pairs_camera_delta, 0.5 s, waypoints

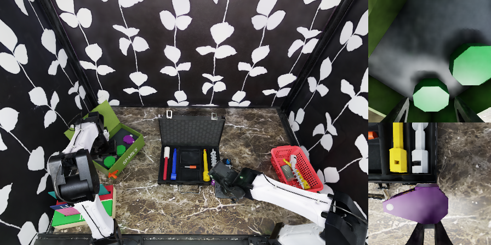R 164 281 819, -6 37 93, 100 6 4, 11. L -348 158 903, -2 62 79, 97 -17 15, 60. Camera 893, 1 -64 -77

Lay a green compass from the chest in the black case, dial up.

R: position x=-31 y=-52 z=+19 rotation rx=+0.6 ry=-8.7 rz=-14.4 grip=-11 | L: position x=+0 y=+18 z=+15 rotation rx=-1.0 ry=+0.0 rz=-0.6 grip=-1
